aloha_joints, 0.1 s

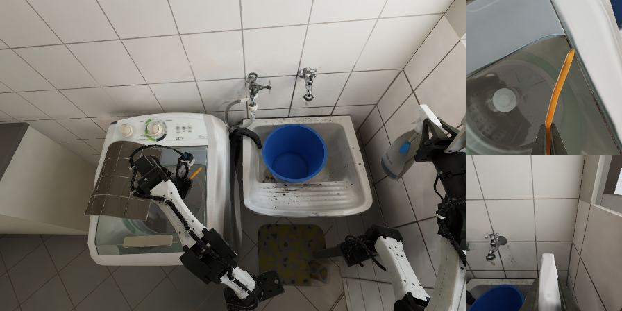R joints -34 38 65 -27 -14 0, 221 -328 729, 94 -34 0, -34 -94 0, 18. L joints 22 113 108 -73 20 64, 411 336 456, 31 -25 -92, -69 -73 -4, 5. Camera 68 187 1217, 45 -6 -89, -32 -94 -10
[0.389, 1.976, 1.883, -1.274, 0.353, 1.119, 0.05, -0.596, 0.662, 1.134, -0.477, -0.243, 0.005, 0.19]

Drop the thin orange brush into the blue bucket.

[0.389, 1.970, 1.887, -1.277, 0.359, 1.118, 0.00, -0.596, 0.662, 1.134, -0.477, -0.243, 0.005, 0.01]
